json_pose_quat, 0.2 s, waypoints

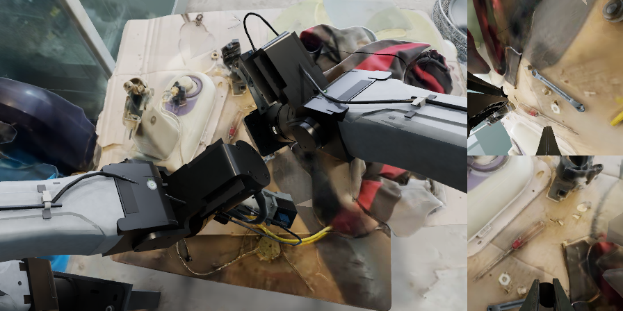R 324 25 57, 37 34 -86, 62 -78 -4, 15. L 239 59 57, 61 -19 -77, -73 25 -64, 0. Camera 53 -3 559, 38 13 -92, 16 -98 -8
{"right": {"position": [0.324, 0.025, 0.057], "rotation": [0.104, -0.912, -0.314, -0.241], "gripper": 0.015}, "left": {"position": [0.239, 0.059, 0.057], "rotation": [0.201, -0.548, 0.765, -0.271], "gripper": 0.000}}

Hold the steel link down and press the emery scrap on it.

{"right": {"position": [0.319, 0.025, 0.092], "rotation": [0.155, -0.854, -0.418, -0.269], "gripper": 0.008}, "left": {"rotation": [0.200, -0.550, 0.766, -0.268]}}
